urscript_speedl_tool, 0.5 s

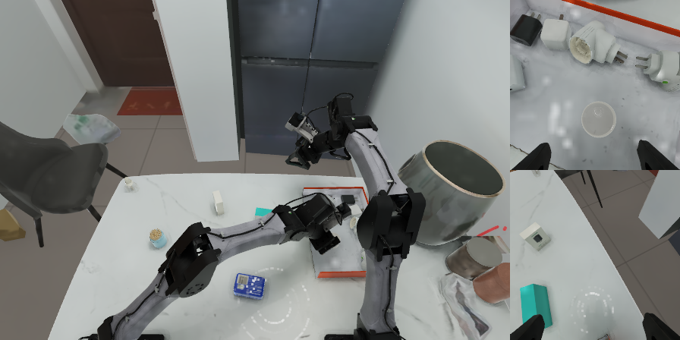R 120 611 586, -66 68 33, 47 2 88, 84. L 223 766 383, 62 75 24, 38 -2 -92, 75. Camera 846, -1 77 64, 100 1 0

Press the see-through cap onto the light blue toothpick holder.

speedl(in_tool([0.000, 0.000, 0.000, 0.00, 0.00, 0.00]), a=5) # right
rq_move(21) # right
speedl(in_tool([-0.001, 0.001, 0.005, 0.00, -0.01, 0.00]), a=5) # left
rq_move(47) # left
